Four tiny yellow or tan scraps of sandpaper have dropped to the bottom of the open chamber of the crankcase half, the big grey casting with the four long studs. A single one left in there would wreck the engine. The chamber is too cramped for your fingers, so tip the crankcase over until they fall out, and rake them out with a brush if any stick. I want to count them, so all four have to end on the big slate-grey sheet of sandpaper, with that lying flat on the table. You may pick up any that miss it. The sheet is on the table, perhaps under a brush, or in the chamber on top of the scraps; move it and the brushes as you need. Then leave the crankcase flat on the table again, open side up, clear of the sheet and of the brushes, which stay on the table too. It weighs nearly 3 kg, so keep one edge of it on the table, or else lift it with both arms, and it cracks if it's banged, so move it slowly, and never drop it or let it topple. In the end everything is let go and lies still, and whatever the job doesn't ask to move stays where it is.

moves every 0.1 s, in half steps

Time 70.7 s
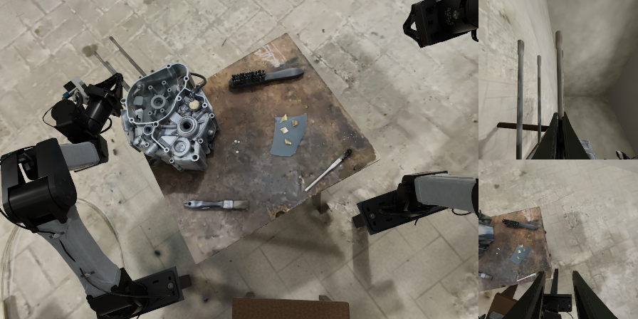C574 R565635346483587546594501533040 L399694363534512593508401510007

L505496503502508489493
L502500501500506490493
L500506500498504492493
L498510499497504493493
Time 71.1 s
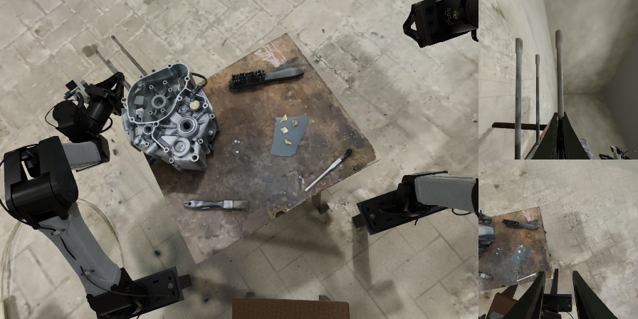C574 R565635346483587546594501533040 L400694363536509593505400508007

L498510499496502495493
L497516498
L496520499
L497520498494500498493
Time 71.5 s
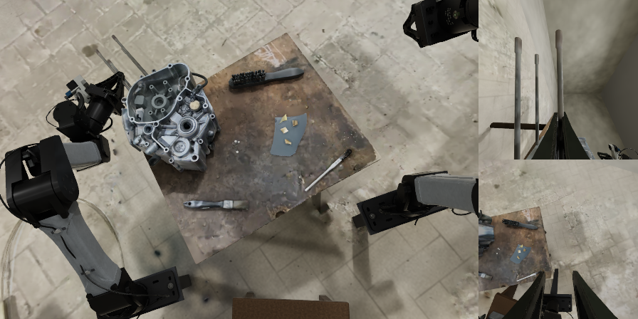C574 R565635346483587546594501533040 L400694364537507593504400506007

L495520497494500498493
L495520497494500498493
L495520497494500498493
L495520497493500500493
L495520497493500500493
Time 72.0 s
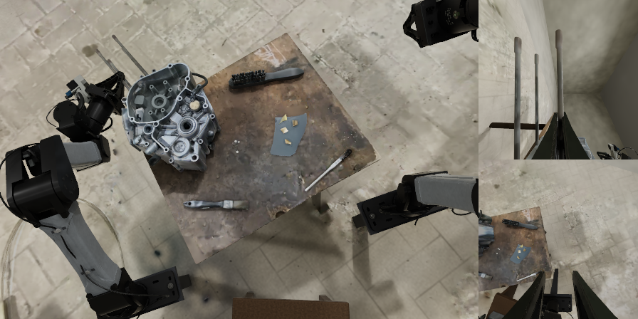C574 R565635346483587546594501533040 L400694364537507592504400506007

L495520497493500500494
L495518497494498498494
L495518497
L495518497
L497508498497498501540
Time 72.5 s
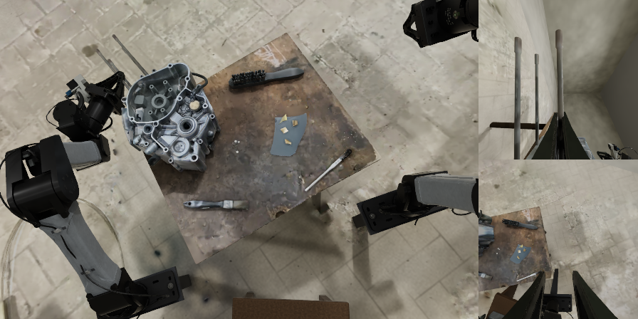C574 R565635346483587546594501533040 L400695364538508592502400508014

L499498502502500501540
L489492480507498507525
L476486464511496515500
L472482452512494518500
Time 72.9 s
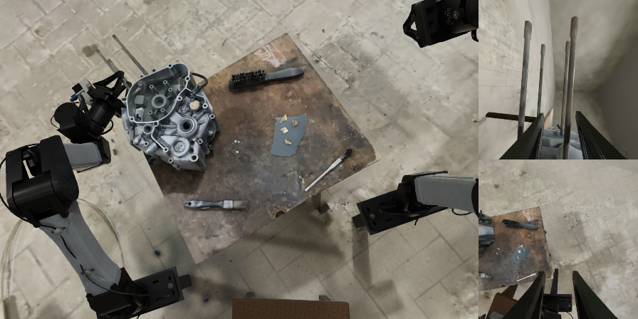C574 R565635346483587546594501533040 L402697361542510590495401513045

L463468448512492518500
L464420464517492521500
L471390475519492522500
L479368485522494525500
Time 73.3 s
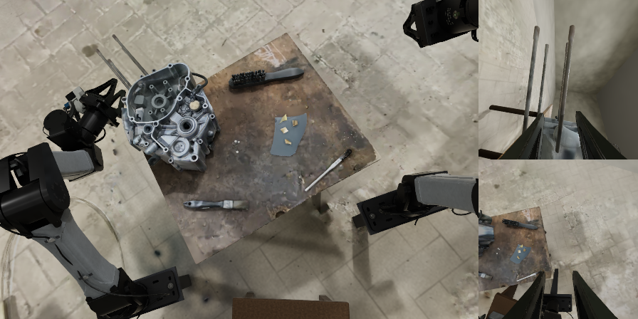C574 R565635346483587546594501533040 L399694355542512590493402516045

L481366485522494525500
L479406485520492524500
L479440488519490522500
L482470490514490522500
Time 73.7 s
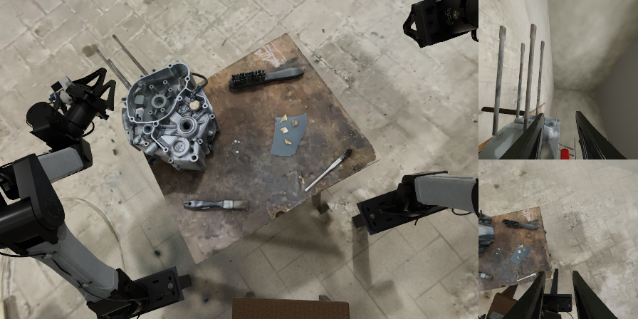C574 R565635346483587546594501533040 L399680355543509590494401512045

L482478490513490521500
L481474492514490522500
L481472492516490523500
L481472496517490521500
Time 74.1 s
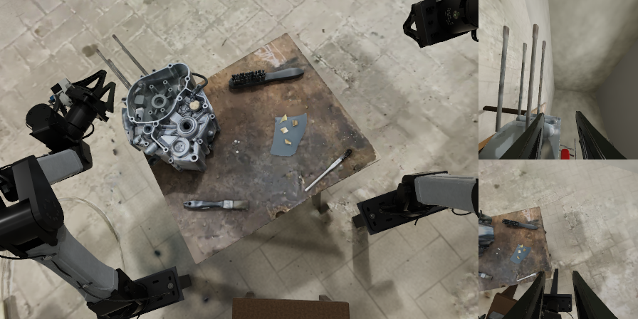C574 R565635346483587546594501533040 L399680353542509590496401511045

L486476500514492519500
L490490500509494516500
L494498501505498511500
L497502501503500507500
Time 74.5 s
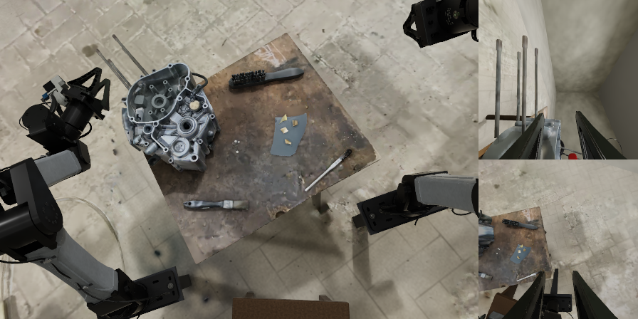C574 R565635346483587546594501533040 L397677354539507592503400506045

hold
hold
hold
hold
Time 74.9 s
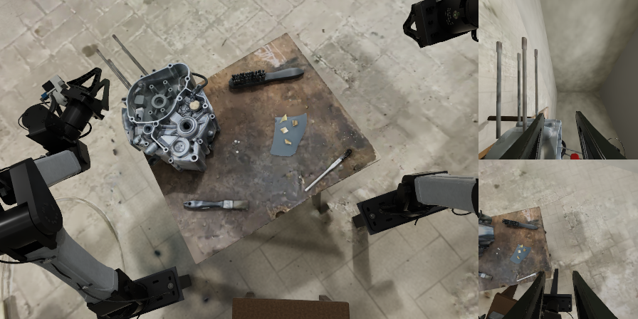C574 R565635346483587546594501533040 L397677354539507592504400506045

hold
hold
hold
hold
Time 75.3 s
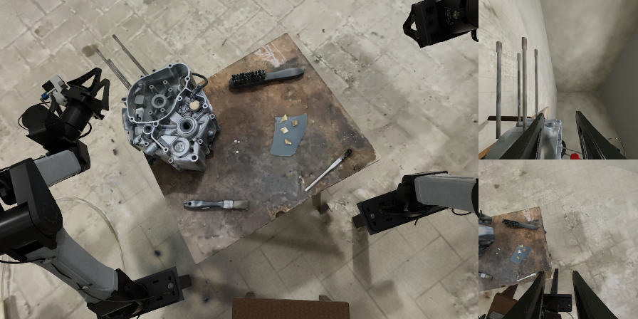C574 R565635346483587546594501533040 L397677354539507592504400506045

hold
hold
hold
hold
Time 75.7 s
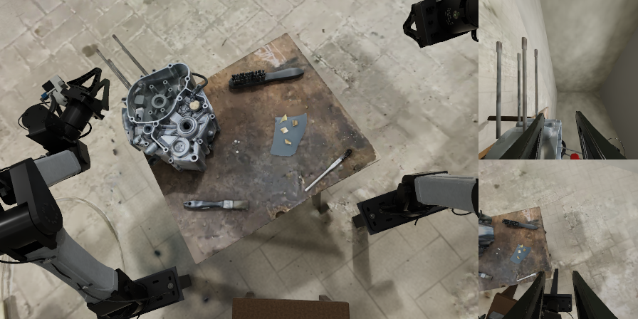C574 R565635346483587546594501533040 L397677354539507592504400506045

hold
hold
hold
hold
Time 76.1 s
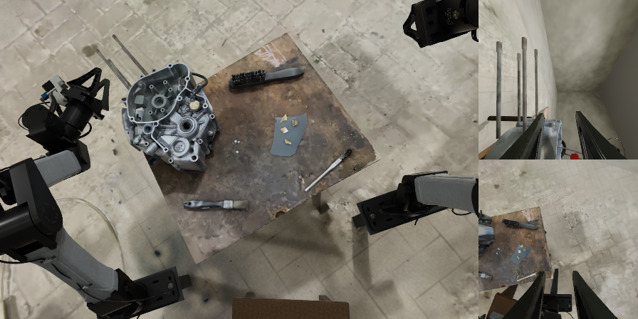C574 R565635346483587546594501533040 L397677354539507592504400506045

done
